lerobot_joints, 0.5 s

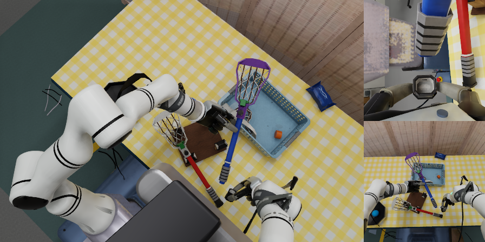R joints 118 -58 -35 -91 -3 -34 20, 299 -148 185, -73 43 -53, 57 -5 -82, 28, tips -10 75 128, -9 127 135, -15 89 80, -33 88 75, -52 93 72. L joints -124 -70 47 -86 98 37 165, 452 -27 260, 8 -100 4, 47 1 -88, 20, tips -7 80 128, -5 125 136, 5 90 80, 22 91 75, 41 97 72. Camera 210 -18 1110, 17 16 -97, 67 -74 0
{"right_j1.pos": 117.6, "right_j2.pos": -57.5, "right_j3.pos": -35.0, "right_j4.pos": -90.8, "right_j5.pos": -3.3, "right_j6.pos": -33.8, "right_j7.pos": 19.5, "right_grip.pos": 29, "right_thumb_x.pos": -10.3, "right_thumb_y.pos": 75.0, "right_thumb_z.pos": 128.1, "right_index_x.pos": -8.8, "right_index_y.pos": 126.6, "right_index_z.pos": 135.1, "right_middle_x.pos": -15.5, "right_middle_y.pos": 88.7, "right_middle_z.pos": 80.4, "right_ring_x.pos": -33.3, "right_ring_y.pos": 87.9, "right_ring_z.pos": 75.4, "right_little_x.pos": -52.4, "right_little_y.pos": 93.3, "right_little_z.pos": 72.2, "left_j1.pos": -123.8, "left_j2.pos": -69.9, "left_j3.pos": 46.6, "left_j4.pos": -86.0, "left_j5.pos": 98.0, "left_j6.pos": 37.2, "left_j7.pos": 164.8, "left_grip.pos": 21, "left_thumb_x.pos": -6.7, "left_thumb_y.pos": 79.7, "left_thumb_z.pos": 127.6, "left_index_x.pos": -4.8, "left_index_y.pos": 125.0, "left_index_z.pos": 135.8, "left_middle_x.pos": 4.6, "left_middle_y.pos": 90.3, "left_middle_z.pos": 80.0, "left_ring_x.pos": 22.4, "left_ring_y.pos": 91.2, "left_ring_z.pos": 75.2, "left_little_x.pos": 41.0, "left_little_y.pos": 97.3, "left_little_z.pos": 72.3}

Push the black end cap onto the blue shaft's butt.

{"right_j1.pos": 119.8, "right_j2.pos": -65.6, "right_j3.pos": -33.9, "right_j4.pos": -84.0, "right_j5.pos": -3.7, "right_j6.pos": -40.8, "right_j7.pos": 21.2, "right_grip.pos": 0, "right_thumb_x.pos": -10.3, "right_thumb_y.pos": 74.9, "right_thumb_z.pos": 128.2, "right_index_x.pos": -8.8, "right_index_y.pos": 126.6, "right_index_z.pos": 135.1, "right_middle_x.pos": -15.5, "right_middle_y.pos": 88.7, "right_middle_z.pos": 80.4, "right_ring_x.pos": -33.3, "right_ring_y.pos": 87.9, "right_ring_z.pos": 75.3, "right_little_x.pos": -52.4, "right_little_y.pos": 93.3, "right_little_z.pos": 72.2, "left_j1.pos": -123.8, "left_j2.pos": -69.9, "left_j3.pos": 46.6, "left_j4.pos": -86.0, "left_j5.pos": 98.0, "left_j6.pos": 37.2, "left_j7.pos": 164.8, "left_grip.pos": 0, "left_thumb_x.pos": -6.8, "left_thumb_y.pos": 79.3, "left_thumb_z.pos": 127.7, "left_index_x.pos": -4.8, "left_index_y.pos": 124.2, "left_index_z.pos": 135.5, "left_middle_x.pos": 4.6, "left_middle_y.pos": 90.3, "left_middle_z.pos": 80.0, "left_ring_x.pos": 22.4, "left_ring_y.pos": 91.2, "left_ring_z.pos": 75.2, "left_little_x.pos": 41.0, "left_little_y.pos": 97.3, "left_little_z.pos": 72.3}
